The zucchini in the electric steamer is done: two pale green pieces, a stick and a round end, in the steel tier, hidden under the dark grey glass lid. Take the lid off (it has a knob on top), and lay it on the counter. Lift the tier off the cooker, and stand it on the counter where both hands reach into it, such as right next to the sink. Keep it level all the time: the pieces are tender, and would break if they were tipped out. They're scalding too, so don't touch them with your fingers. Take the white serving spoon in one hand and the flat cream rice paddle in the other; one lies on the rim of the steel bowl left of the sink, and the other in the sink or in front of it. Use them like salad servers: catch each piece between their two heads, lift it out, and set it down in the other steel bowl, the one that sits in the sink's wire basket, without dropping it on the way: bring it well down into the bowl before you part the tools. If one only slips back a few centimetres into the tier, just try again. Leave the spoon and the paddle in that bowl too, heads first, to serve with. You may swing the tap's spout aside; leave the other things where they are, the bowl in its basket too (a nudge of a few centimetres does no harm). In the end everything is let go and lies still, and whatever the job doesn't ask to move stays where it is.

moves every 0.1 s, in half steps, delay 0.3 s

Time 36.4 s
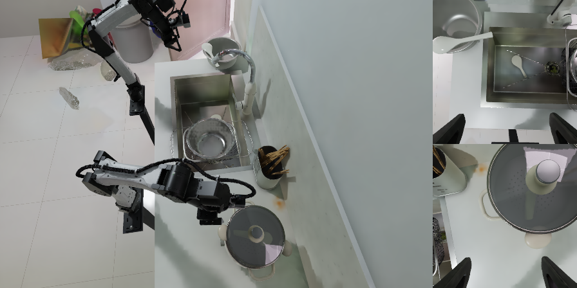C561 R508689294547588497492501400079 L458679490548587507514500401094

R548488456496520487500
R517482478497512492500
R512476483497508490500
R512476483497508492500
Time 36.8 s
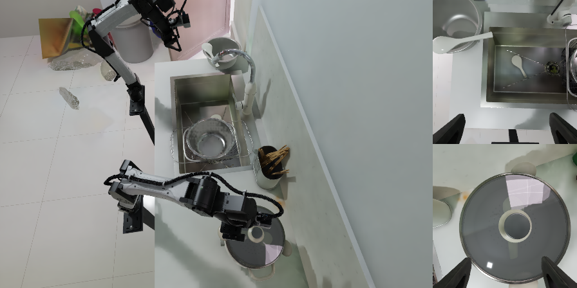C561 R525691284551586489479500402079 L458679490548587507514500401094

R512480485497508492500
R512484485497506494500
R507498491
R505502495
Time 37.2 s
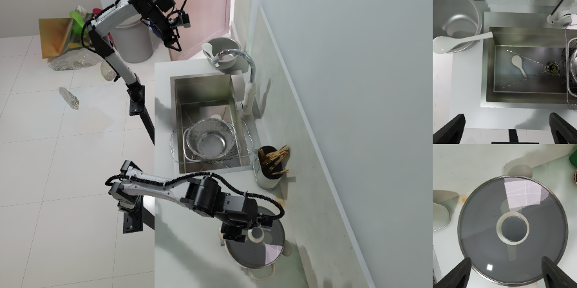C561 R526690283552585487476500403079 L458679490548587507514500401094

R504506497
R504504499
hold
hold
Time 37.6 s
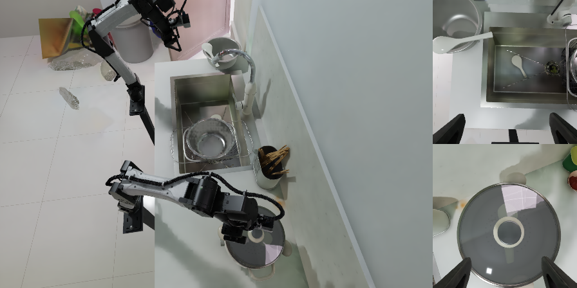C561 R527689282553583485474500403079 L458679490548587507514500401094

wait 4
R509514495
R519530492
R528546488
R532562488
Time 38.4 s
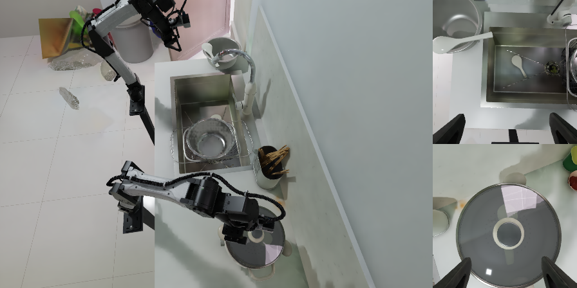C561 R527689281553583485474499403079 L458679490548587507514500401094

R530572488501500504500
R530574488
R519554492
R510536497
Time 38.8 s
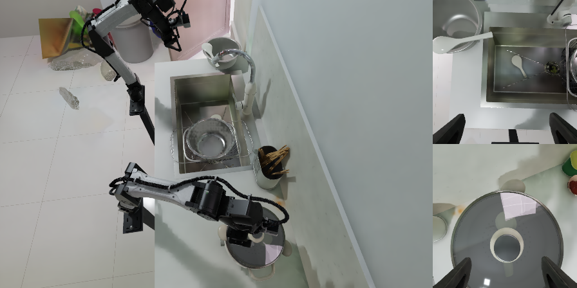C561 R531691280555582484473499404079 L458679490548587507514500401094

R502524502501500504460
R497520504501500504460
R496522503501500506460
R494522503501500506461
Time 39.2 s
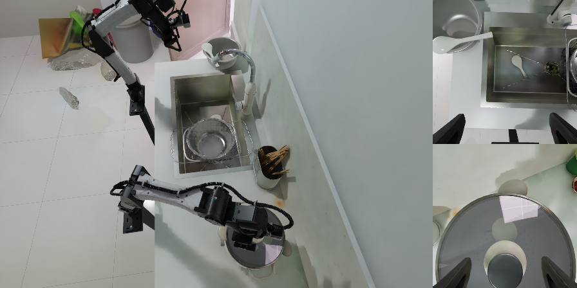C561 R535698278555582484473499404070 L458679490548587507514500401094

R493522505501500506467
R494522503501500506467
R491522505501500506467
R489502505503500508490
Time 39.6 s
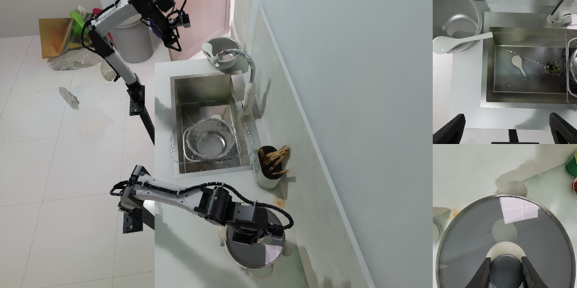C561 R536698278556582484473500404034 L458679490548587507514500401094

R489482505503500508490
R489462505503500508490
R487444506501498506490
R485448508
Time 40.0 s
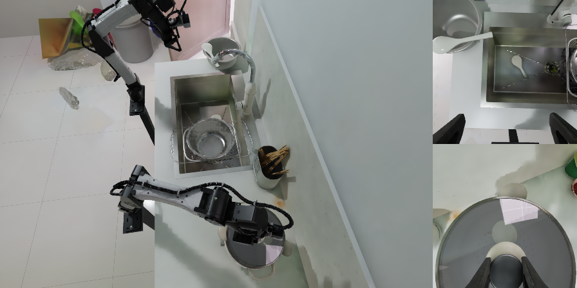C561 R536698277556581484473499404034 L458679490548587507514500401094

R485452508
R487456506
R493456505499498494490
R496456503497498492490
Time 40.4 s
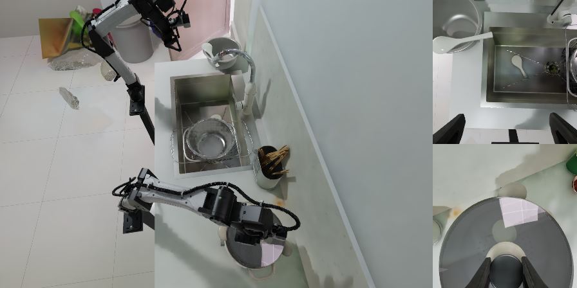C561 R536696277551585485473499404034 L458679490548587507514500401094

R497456504497498492490
R500460502497500492490
R502464502497500492490
R502476502499500494490
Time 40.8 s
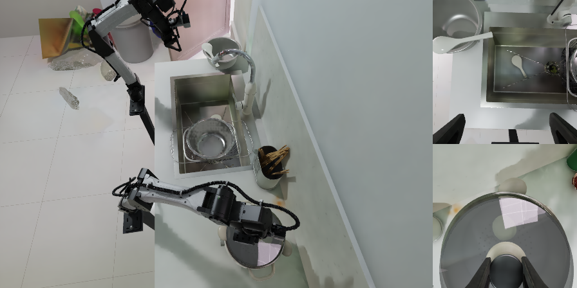C561 R535696278550585485473499404034 L458679490548587507514500401094

R500492500
R500494500
R500494500
R502494502
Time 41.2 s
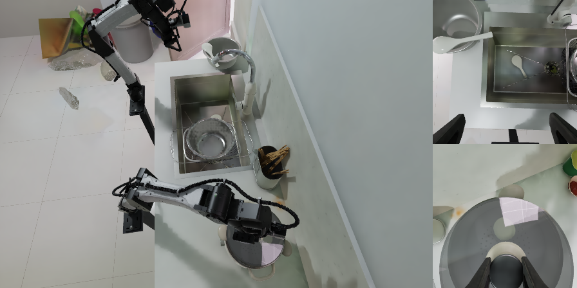C561 R535692278552584485473499404034 L458679490548587507514500401094

R502496500
R502496500
hold
hold
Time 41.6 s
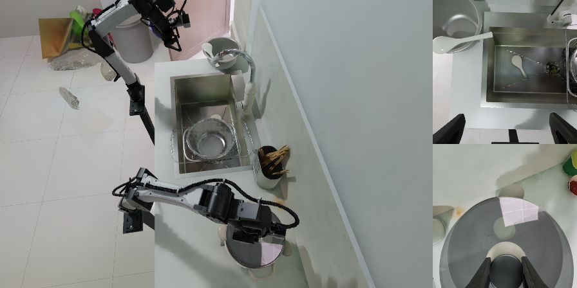C561 R535691278552584485473499404034 L458679490548587507514500401094

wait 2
R483502476500504500490
R466502451500508500490
R451506431500512500490
R457496442499508496490
R459480446497506492490
R462472449496504487490
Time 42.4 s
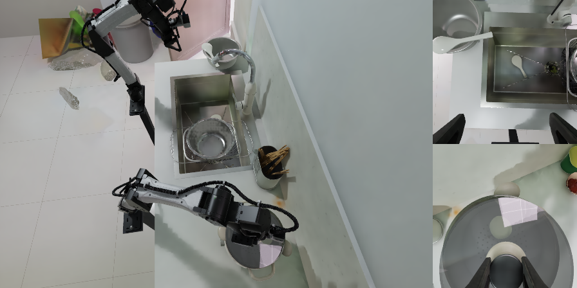C561 R533693274550585484470499405034 L458679490548587507514500401094

R455478442495504489490
R467482457497500492490
R464484451497502492490
R464488451497502492490
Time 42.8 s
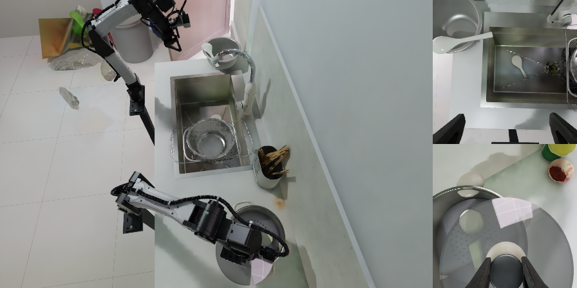C561 R525695263547586480462499408034 L458679490548587507514500401094

R455488444497502492490
R465484459497500492490
R466482453495500491490
R464484455497500492490
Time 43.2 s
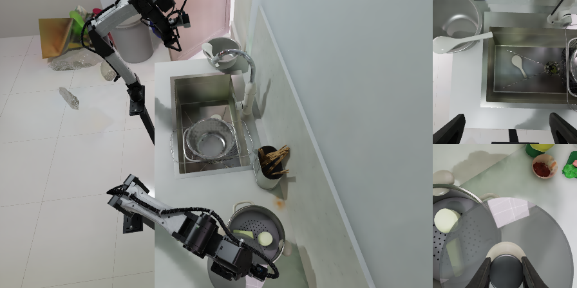C561 R518695254546586477456499410034 L458679490548587507514500401094

R457488446497502492490
R467488461497500492490
R465498459497500492490
R467508459497500492490
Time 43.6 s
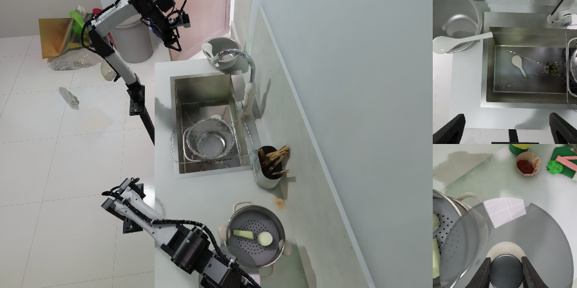C561 R512695244545585474451499413034 L458679490548587507514500401094

R462516453497500492490
R469534458495500491490
R478550465495498491490
R489558478493494489490
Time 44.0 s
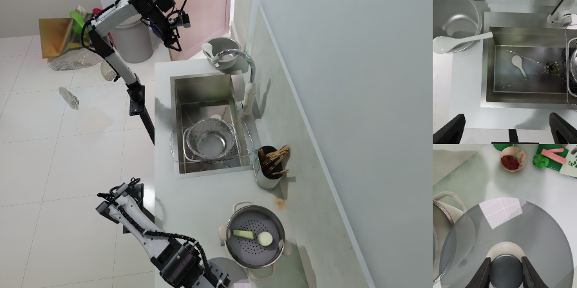C561 R505698235543586472446499416034 L458679490548587507514500401094

R504560488493492489490
R513560496492490487490
R515556496490492485490
R513528496490492485490
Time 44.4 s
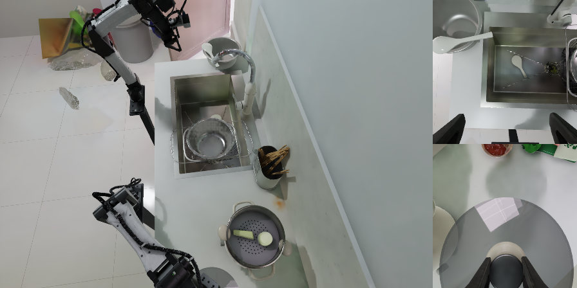C561 R499711230539587472443499418034 L458679490548587507514500401094

R513528496490492485490
R515534494488492484490
R510558497490492487490
R506542501493494489490
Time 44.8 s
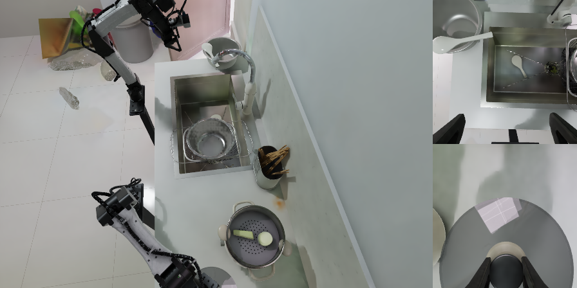C561 R499724230539588472443500418034 L458679490548587507514500401094

R508544499493494489490
R513548494493494489490
R510564497495494491490
R506570501499494494490
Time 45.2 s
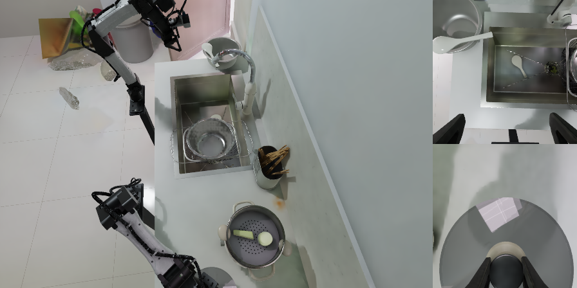C561 R499732230541586471443499418034 L458679490548587507514500401094

R506560503501494496490
R503560504501494496490
R503556504501494496490
R503556504501494496490
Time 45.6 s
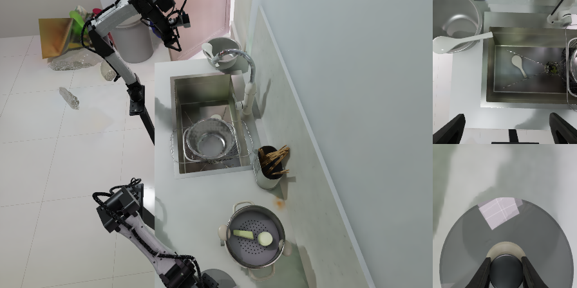C561 R500738229544584468443498418034 L458679490548587507514500401094

R501554506502494498490
R499550508504494499490
R499548510504494499490
R499548510504494499490
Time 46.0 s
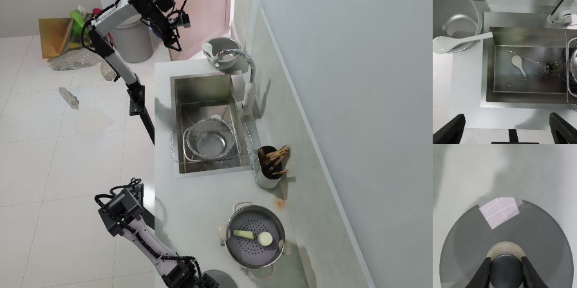C561 R500742228545583467443498418034 L458679490548587507514500401094

R497552510504494499490
R496550512504494501490
R496544512504494501490
R496538512504494501490
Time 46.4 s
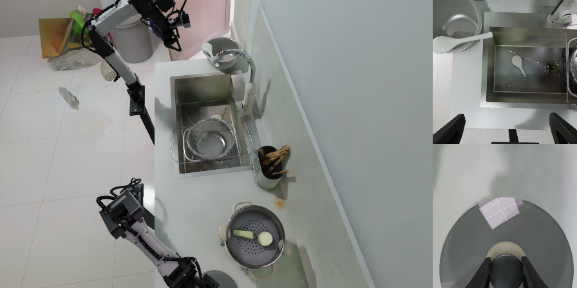C561 R501744228545583467443498418034 L458679490548587507514500401094

R496534512504494499540
R496534512504494499540
R494536513504494501536
R487540519507494505505
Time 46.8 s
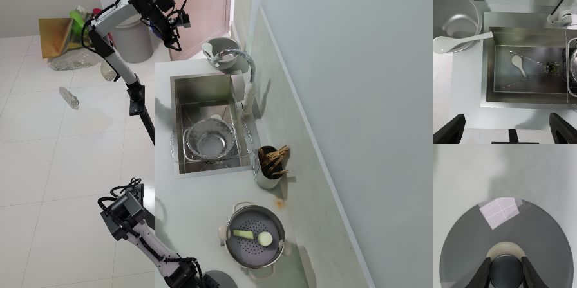C561 R501746228545583467443498418037 L458679490548587507514500401094

R485538518509496507500
R488528513507496505500
R491518509505498505500
R493510505
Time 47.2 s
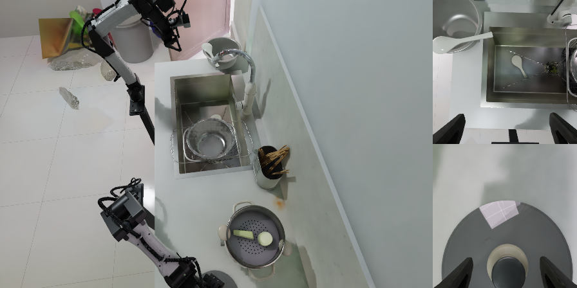C561 R501747228548581467445498417075 L458679490548587507514500401094

R497504504
R497504504
R497502504
R497502504
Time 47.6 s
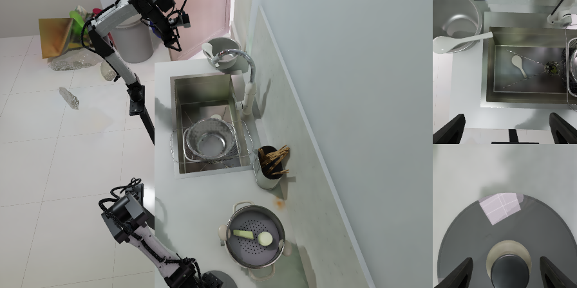C561 R500750229547583469446499416075 L458679490548587507514500401094

R497502504
R497502504
hold
hold
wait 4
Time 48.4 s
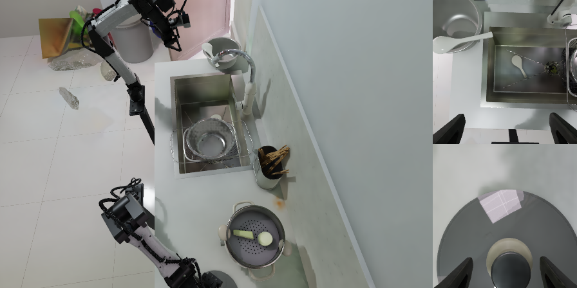C561 R500750229546583470446500416075 L458679490548587507514500401094

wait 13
R496456501
R491414505
R487374508
R487336508495500495500
R496318518495498495460
R502324529498496500460
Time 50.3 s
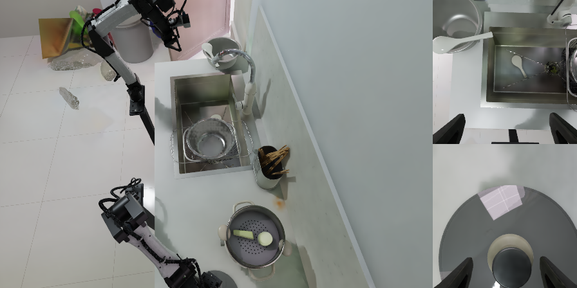C561 R499749230544585472446500416075 L458679490548587507514500401094

R520348551503494506478
R533366571508492513500
R549382591510488515500
R552400596514488520500
